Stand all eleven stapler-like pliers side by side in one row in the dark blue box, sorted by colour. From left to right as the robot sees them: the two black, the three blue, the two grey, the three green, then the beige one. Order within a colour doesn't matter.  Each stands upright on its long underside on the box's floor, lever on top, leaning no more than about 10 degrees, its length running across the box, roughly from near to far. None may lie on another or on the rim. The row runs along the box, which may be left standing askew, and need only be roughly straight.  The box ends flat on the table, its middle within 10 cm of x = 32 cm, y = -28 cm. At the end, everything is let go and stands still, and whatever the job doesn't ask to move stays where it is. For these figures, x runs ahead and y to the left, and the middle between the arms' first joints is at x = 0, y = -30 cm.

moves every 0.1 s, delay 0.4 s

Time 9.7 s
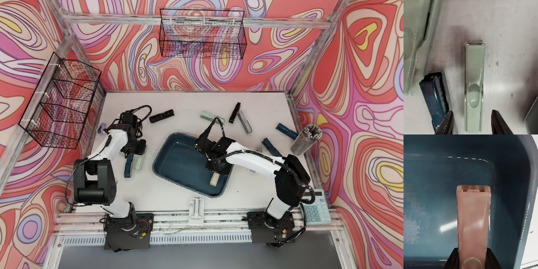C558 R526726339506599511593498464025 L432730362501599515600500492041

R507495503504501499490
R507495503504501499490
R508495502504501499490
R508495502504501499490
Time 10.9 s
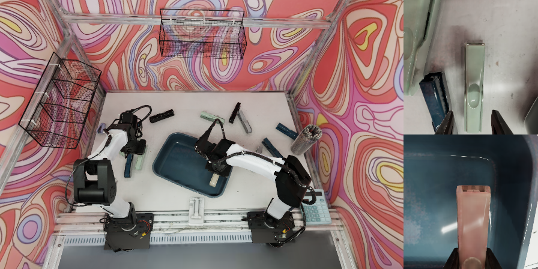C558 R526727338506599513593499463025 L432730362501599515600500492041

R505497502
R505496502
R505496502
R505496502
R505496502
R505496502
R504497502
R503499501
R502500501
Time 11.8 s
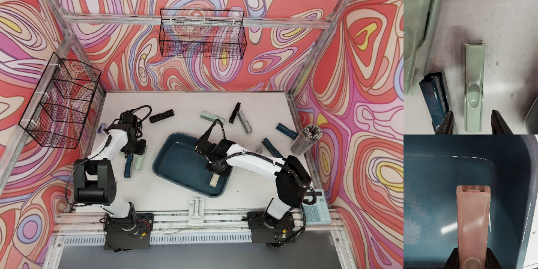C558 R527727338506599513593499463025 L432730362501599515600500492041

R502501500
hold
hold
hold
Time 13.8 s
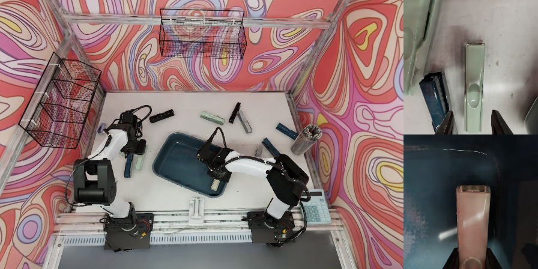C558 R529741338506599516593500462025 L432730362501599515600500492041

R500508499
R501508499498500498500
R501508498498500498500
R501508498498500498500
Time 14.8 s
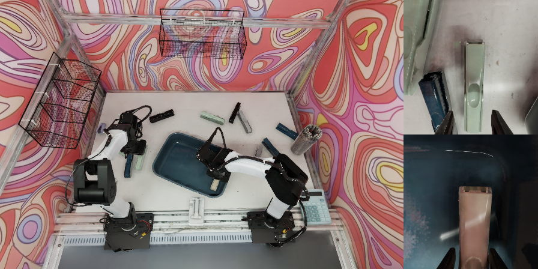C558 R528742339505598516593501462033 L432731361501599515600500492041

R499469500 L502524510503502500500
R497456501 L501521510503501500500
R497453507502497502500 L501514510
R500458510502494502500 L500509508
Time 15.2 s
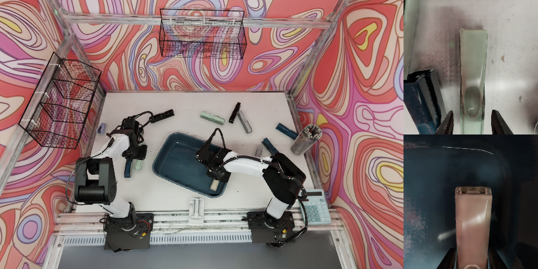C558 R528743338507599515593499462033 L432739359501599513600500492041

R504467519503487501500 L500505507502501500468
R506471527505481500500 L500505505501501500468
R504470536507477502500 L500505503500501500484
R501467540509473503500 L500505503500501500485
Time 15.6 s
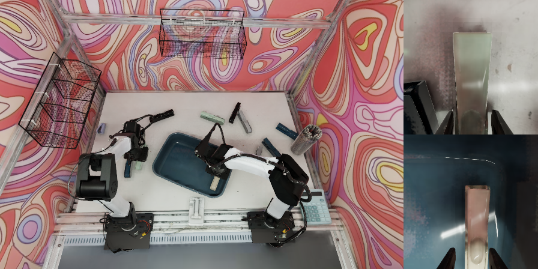C558 R526734340506598516593501463033 L432744360501599514600500491041

R498466542510471504505 L500496503500501500485
R496466543510470505505 L500487503
R493469540510472506505 L505473501
R491473538510473507500 L510460502501503500490
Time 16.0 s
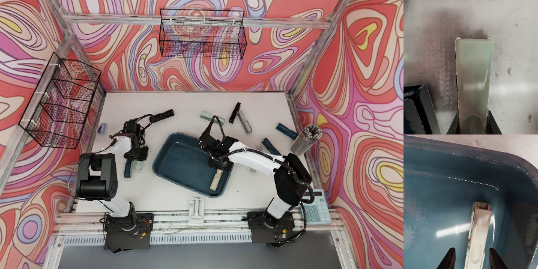C558 R528728347503598519597501477033 L432744361501599515600500491025

R489478532508476507500 L513455503502503500490
R488481531508477507500 L516455500502503500490
R488482532508478507500 L517458495499502500490
R488486533508478507500 L519458492498502500490
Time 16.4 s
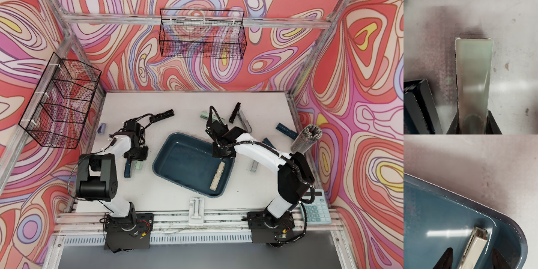C558 R530722359497597525600503501038 L433741360501599514600500490025

R488489525506483506500 L512468494
R487489526506483506500 L516471493499501500490
R487488528507482507500 L522473491499501500490
R488488534508481507500 L530469492500503501490
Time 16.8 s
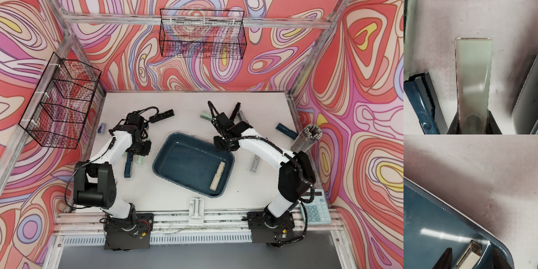C558 R530719367489595529598505520039 L439728361503599516599500484025

R490489536509480507505 L535472492501502500490
R488488536509479507505 L536478492502501501490
R487487535509478508500 L537484490501500501490
R487486527508483507500 L524489494
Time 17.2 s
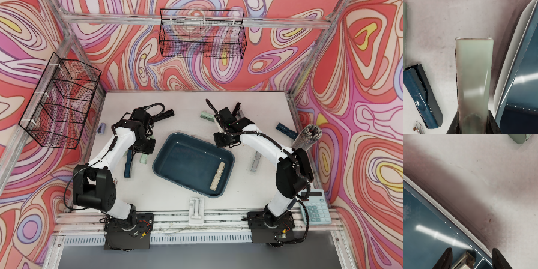C558 R530719373483594529594506534039 L446720358504599514598499480025

R487487527508483507500 L524491497501498500490
R487488529508482507500 L528495498501498501490
R488489534509480508500 L537496497502499501490
R490490528508484507500 L530499499
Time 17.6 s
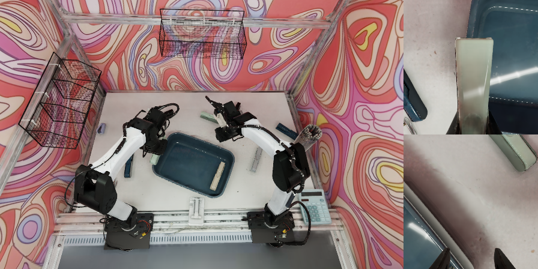C558 R531720382477593530588506548043 L460714355505599514596499473025

R490492528508483507500 L528500500501498501490
R488493532508482508500 L531500501501498501490
R488495538509480508500 L539499500502499501490
R490494530508484508500 L531500500
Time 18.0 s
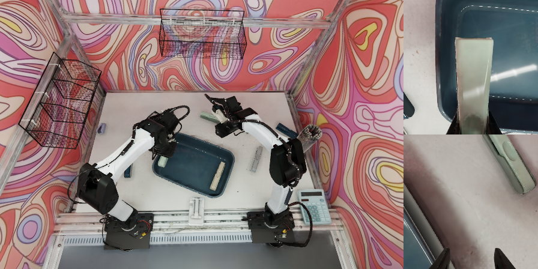C558 R530720389471591529580506559043 L470713351505599514595499470025

R491496530508484507500 L529503500502499500490
R489497533508482508500 L531505501
R488500542509480508500 L539507500502499500490
R492500531507484507500 L533505502
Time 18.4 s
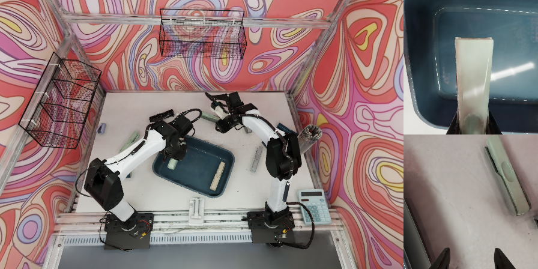C558 R530722397465589528571506570043 L481713349505599513594500467025

R493503528506484507500 L532507503503499500490
R492503528506483507500 L534509503503498500490
R490505536507481508500 L541513502503499500490
R493504525505485507500 L533511502503499499490
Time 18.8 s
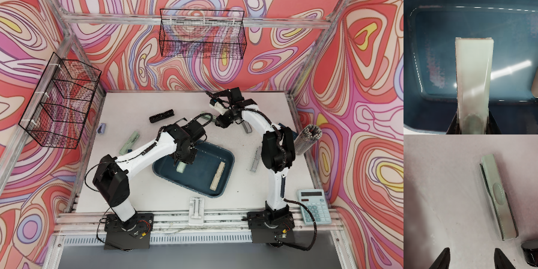C558 R529725407459587527562504579043 L491715346504599512594500465025

R495503514503488506500 L528511503503498499490
R494498507502490505500 L525509505504498499490
R492493510503491506500 L527510505503498499490
R492495510503492506500 L526512504503499499490
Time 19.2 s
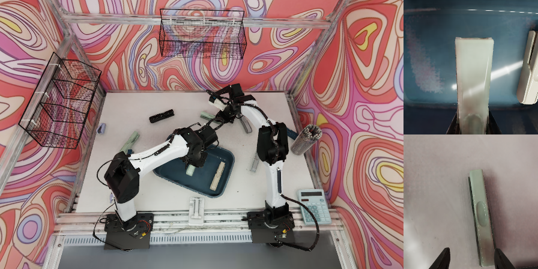C558 R528730417454585526551501586043 L501719344504599512593501463025

R495498507501493506500 L522510504503499499490
R496498505500494505500 L517506506503498499490
R496496504500495505500 L515504508503498499490
R496494502501496505500 L514504508503498499490
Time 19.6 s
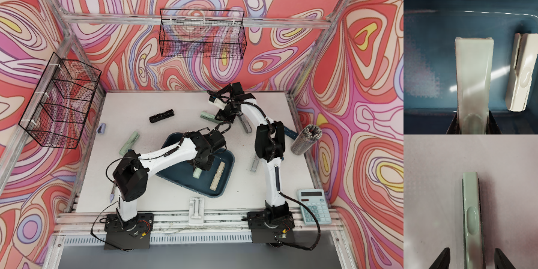C558 R528732420451584525545500589043 L508722342504599512593501462025

R495493501501496506500 L514505507503499500490
R495493501501497506500 L514506506
R495493501500497506500 L514506505
R496493501500497505500 L512505506
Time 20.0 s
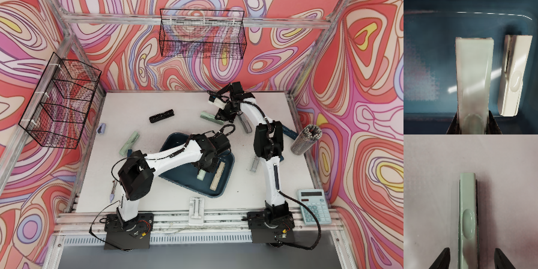C558 R528733422451584523542500591043 L512724342505599512593500462025

R496493501501497505500 L509504507503498500490
R496493502501497505500 L508503508503498500490
R496493502501497505500 L506502508
R496493502501497505500 L506502508
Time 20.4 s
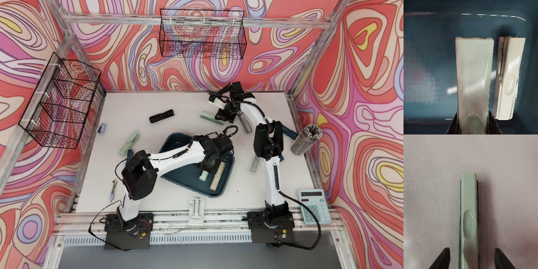C558 R528733422450584523542500591043 L514726341505599513592500461025

R496493502501498505500 L506502507
R496493502501498505500 L506502507
R496493502501498505500 L506502507
R496493502501498505500 L505502507
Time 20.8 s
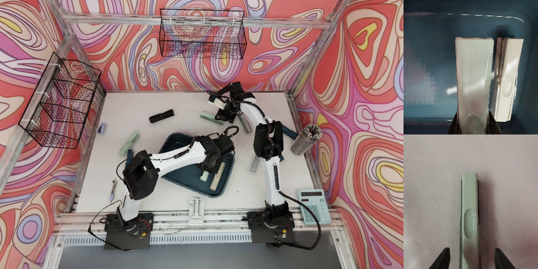C558 R528733422450584523542500591043 L515726341505599513593501462025

R496493502501498505500 L505502508
R496494502501498505500 L505502507
R497494503501498504500 L505502508
R497495503501498503500 L505502508
R497496503 L505502507
R498498502 L505502507
L505502507
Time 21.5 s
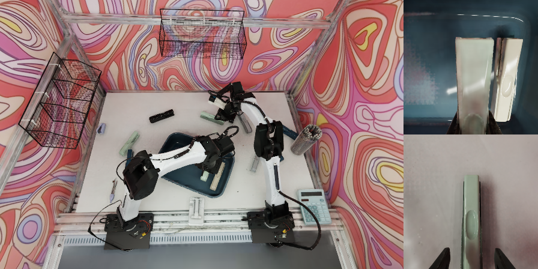C558 R528732421448583522541502591043 L515726341505599513593501462025

L505502507
L505502507
L505502506
L503501504
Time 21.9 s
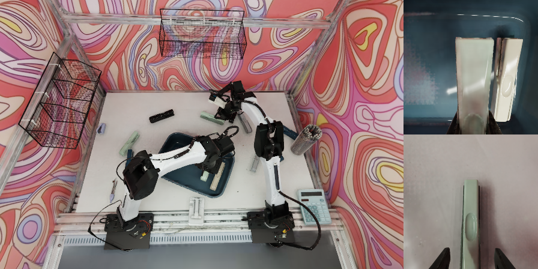C558 R527731422446581522540501592043 L515726341505599513593501462025

L502500503
hold
hold
hold
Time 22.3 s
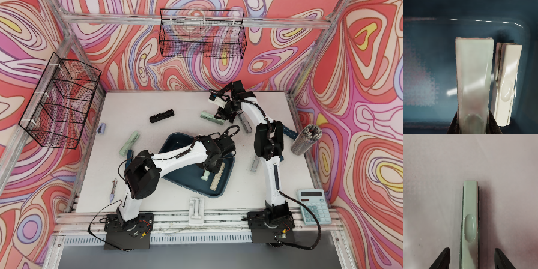C558 R527731422446581522540501592043 L516726342504599515593501463025

hold
hold
hold
hold
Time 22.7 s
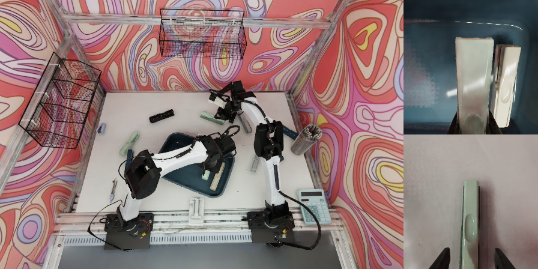C558 R527731422446581522539502592043 L516726343505599515593501463025

L499506499
L499513498
L498521497
L495528495
L496532496
L498534497
L500531499
L501527499
L505518497
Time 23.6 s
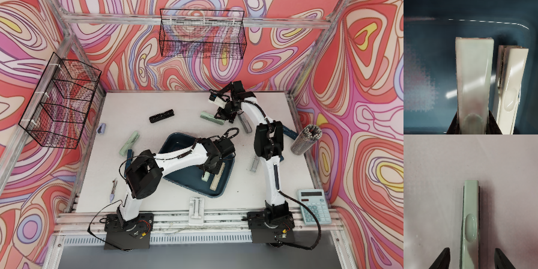C558 R527731422446581522539502592043 L516731342504599515593502463025

L508511495
L510507493
L510505493
L512502494
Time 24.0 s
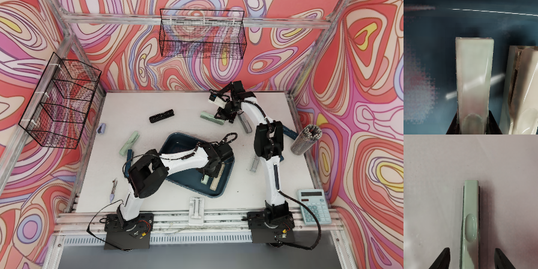C558 R527731422446581522539502592043 L516740342504599515593502463025

L512501495
L508503495
L503507496
R494503501500502500500 L499506497
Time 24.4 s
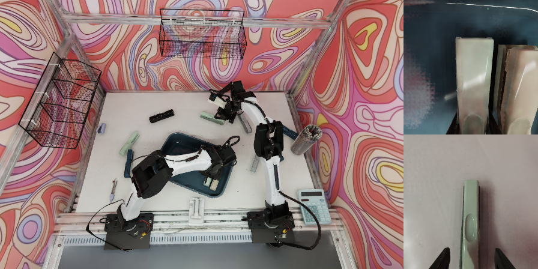C558 R527731422446581522539502592043 L520742340505599515593502463025

R489506502500503500500 L498505498
R485515505501504500500 L497504498499500501514
R482523506501504499500 L498504498499500501508
R482530505500503499500 L498504498499500501506
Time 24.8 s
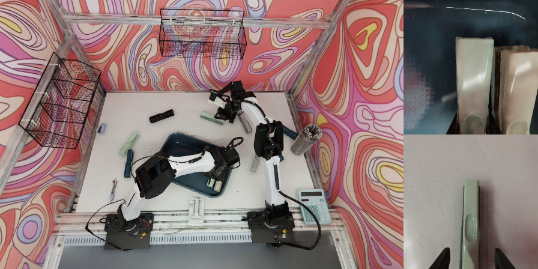C558 R527731422446581522539502592043 L523743340505599516593501463025

R486534504500503498500 L498504498
R492532504500503498500 L498504498
R496528505500503498500 L498504498
R497517504501502499500 L498495498
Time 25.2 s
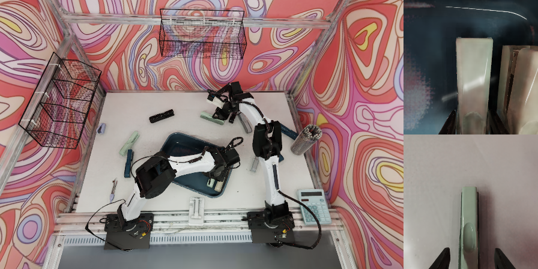C558 R524734423445580523541501591043 L523743340505599516593501463034

R498511503 L498486498
R498505502502502499466 L498472498
R498504501501502499466 L498461498
R499504500501502498482 L486460501
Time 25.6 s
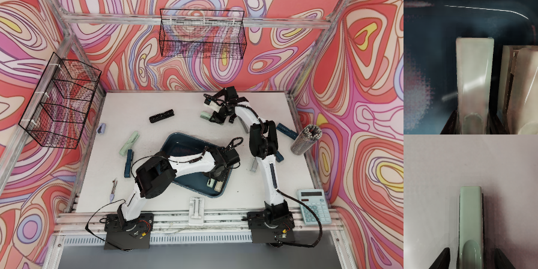C558 R521742424446581522542503591043 L523743340505599516593501463033

R499504499500502498485 L474462503
R499499499500502498485 L460468507500501501500
R499493499500502498485 L453472512
R499488498 L449478514
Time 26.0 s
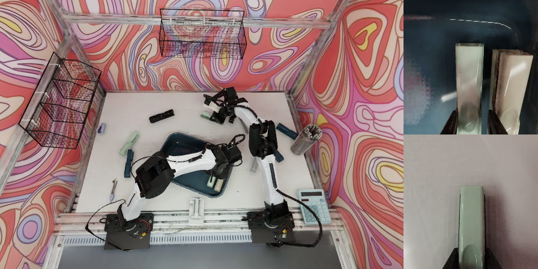C558 R521743425445580523542502591025 L524737341506599516593501463033

R498480494500505498490 L451482514500502500504
R497472490501508499490 L453483512500504500500
R497465486502510499490 L454483511500504499500
R496458482503514499490 L456483512500504498500
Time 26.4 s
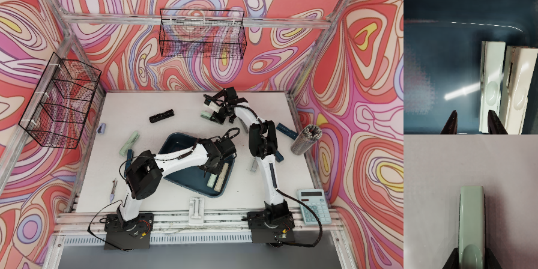C558 R521743425446581523542502591025 L516729343506598517593501464033

R495452485505516500490 L455485512500505498500
R495449486507519500490 L455487511500505498500
R496450487508520500490 L455490511500505498500
R497452487507521500490 L456491510500505498500
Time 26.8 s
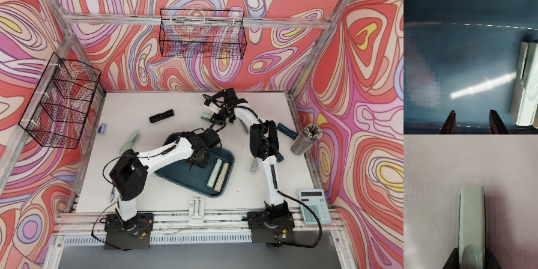C558 R521742420449583522547506588025 L501725349505598518594502465036

R498455487507521501490 L457492510500506498500
R499457486507522501490 L459494511500506498505
R501459484507522501490 L459495511501506497505
R501459484507522501490 L459496511501506497500
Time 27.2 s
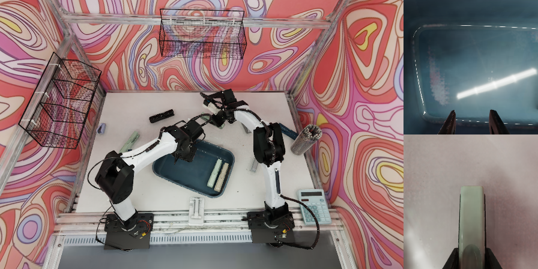C558 R520733412454584529559505580025 L486722354505598518594502465036

R500461483507522501490 L460496511501506497500
R501464482507523501490 L461495512502506497500
R502468480506523501490 L462495512502507496500
R503472478506523501490 L462496511502507496500
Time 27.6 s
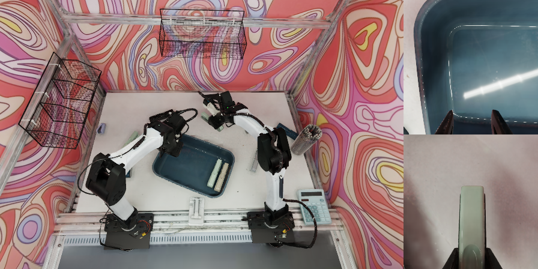C558 R519725405461584537572503569025 L472721359504598518594502465041

R504475476506523500490 L462495511503507496500
R506478474506524500490 L463495511503507496500
R506481473506524500490 L463497512503507497500
R507483473506524500490 L464498513503507497500
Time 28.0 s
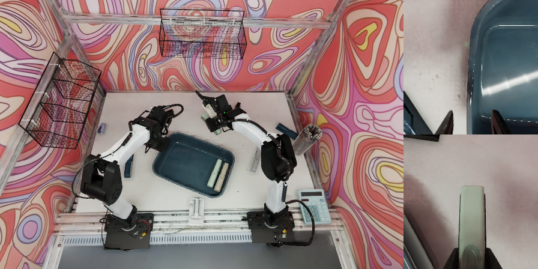C558 R517719398468584544583502556025 L457721365504598518594502465041

R509484473505524500490 L465500515503507497500
R509485472506525500490 L465504518503506496505
R510485472506525500490 L465507519503506496505
R511486471506525500490 L466508519503506496500
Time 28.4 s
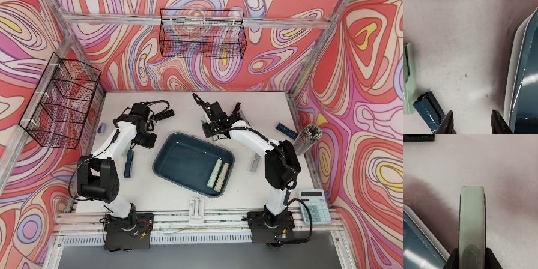C558 R515716389477584549591501541025 L443721369505598519593502464041

R512486470506525500490 L467510519504506497500
R513486468506526500490 L468512519504506497500
R514486470506525500490 L473512517504506497500
R514486466506527499490 L478510516504506497500
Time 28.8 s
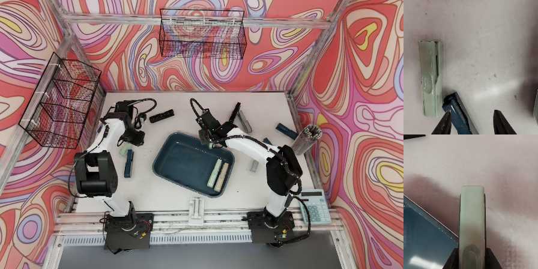C558 R513716379487584553597499524025 L429724373506598518593501464045

R514485463507529499490 L483508514504505496500
R513483474508524499490 L490503511504505496500
R512487474508524500490 L496500507504504497500
R513494472508526499490 L502497505504503497500
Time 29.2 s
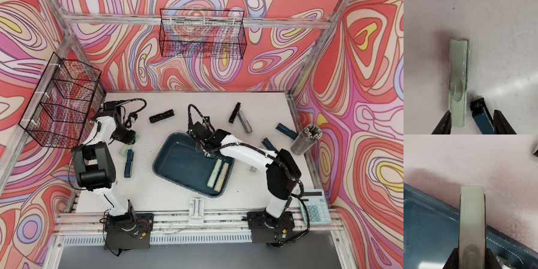C558 R512716368498585553600499506025 L418729377507598518593501463045

R513497477507523497490 L503496504503503497500
R511505479507518497490 L504497503503502496500
R513508486507515497490 L504497502503502496500
R513510490507513497490 L504497502503502496500
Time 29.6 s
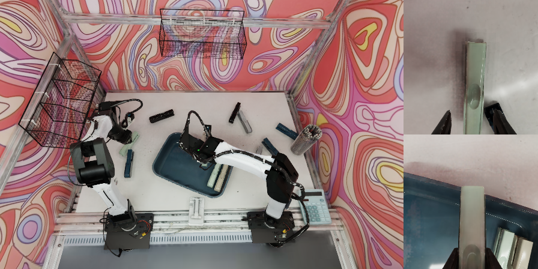C558 R512715357508584553599499486025 L413732380507598519592501461045

R514512491507510496490 L503497502502502497500
R513512491506508495490 L503497501502502497500
R512506495507506496490 L503497501502502497500
R511503499507504496490 L503497501502502497500
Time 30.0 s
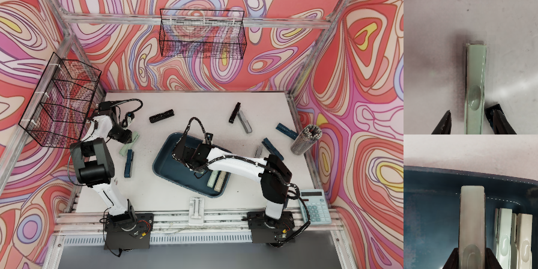C558 R511718349515584552596501471025 L413732380508598520592501460045

R512503500507503496490 L503497501502502497500
R511505500507502495490 L503497501502502497500
R509505501507502496490 L503497501502501497500
R508505501507501496490 L501497500
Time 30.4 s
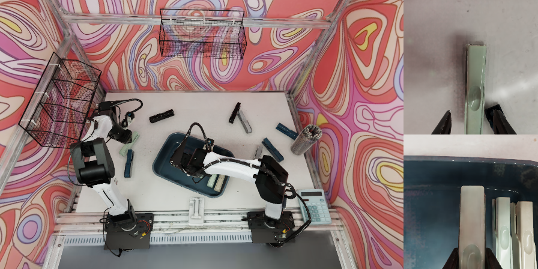C558 R512722346519584550594500465025 L413732380508598520592501460045

R508504502507501496490 L500498500
R508501502507501496490 L500498500
R508498503507501496490 L500498500
R508497504507501496490 L500498499
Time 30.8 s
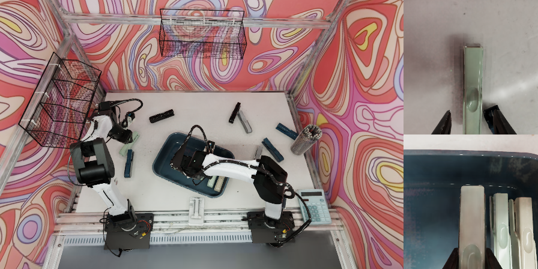C558 R513725345520584550593499463025 L414731380510597520591499459045

R509496504507500496490 L500498499
R509496504507500496490 L500498499
R509496504507500496490 L500498499
R509496504507500496490 L500498499
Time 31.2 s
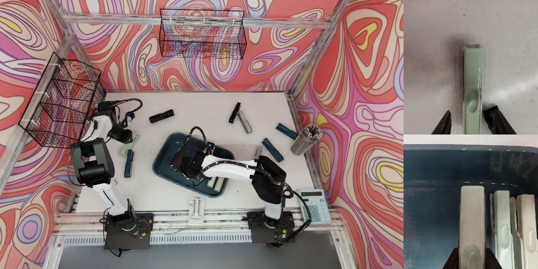C558 R512726344521584550593500462025 L414731381510597521591499459045

R509495504507500496490 L500498499
R510496504507500496490 L500498499
R510495504507500495490
R510495504507500495490
